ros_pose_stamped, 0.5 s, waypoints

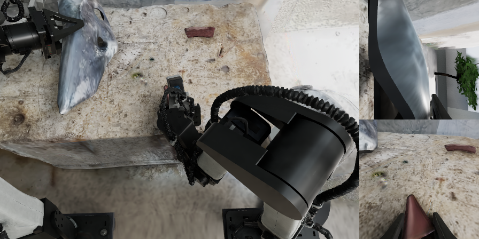R 320 -18 12, 89 17 -42, 19 -98 -1, 38. L 441 196 140, 45 -85 -29, -2 -33 94, 26. Camera 40 -20 617, 34 -2 -94, -3 -100 1
right_pose: {position: {x: 0.3197, y: -0.0180, z: 0.0119}, orientation: {x: -0.838, y: -0.078, z: -0.537, w: 0.054}}
right_gripper: {position: 0.0377}
left_pose: {position: {x: 0.4409, y: 0.1957, z: 0.1405}, orientation: {x: 0.793, y: 0.124, z: 0.193, w: 0.564}}
left_gripper: {position: 0.0261}

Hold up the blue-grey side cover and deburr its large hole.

right_pose: {position: {x: 0.3166, y: -0.0197, z: 0.0071}, orientation: {x: -0.843, y: -0.080, z: -0.530, w: 0.051}}
right_gripper: {position: 0.0000}
left_pose: {position: {x: 0.4430, y: 0.1965, z: 0.1420}, orientation: {x: 0.793, y: 0.120, z: 0.200, w: 0.563}}
left_gripper: {position: 0.0252}
